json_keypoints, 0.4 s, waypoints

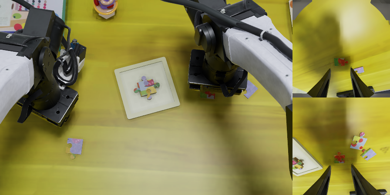R 285 -114 36, -2 -1 -100, -12 -99 1, 45. L 238 188 35, -4 1 -100, -47 -88 1, 45. Camera 1 0 853, 31 1 -95, 0 -100 -2
{"right": {"points": [287.0, -112.6, 155.5, 288.8, -81.5, 35.1, 280.7, -146.3, 36.0]}, "left": {"points": [243.0, 187.0, 155.0, 222.8, 159.1, 35.6, 253.5, 216.5, 34.7]}}

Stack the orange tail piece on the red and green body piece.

{"right": {"points": [287.7, -109.5, 156.0, 289.5, -77.1, 35.8, 281.7, -143.0, 36.3]}, "left": {"points": [242.3, 188.6, 156.1, 226.3, 159.7, 36.1, 255.3, 219.0, 36.1]}}
